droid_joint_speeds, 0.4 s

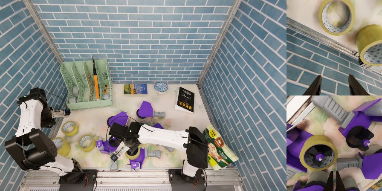R joints 70 98 79 -58 6 -71, 139 30 130, 16 18 -97, 62 75 25, 5. L joints 29 89 82 -73 -14 92, 248 486 179, 2 29 -96, -88 -45 -15, 45. Camera -124 -48 880, 64 -1 -77, -1 -100 1

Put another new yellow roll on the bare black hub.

[0.00, 0.00, 0.00, 0.00, 0.00, 0.00, 0.96, 0.39, -0.04, -0.26, -0.02, 0.26, 0.35, 0.51]
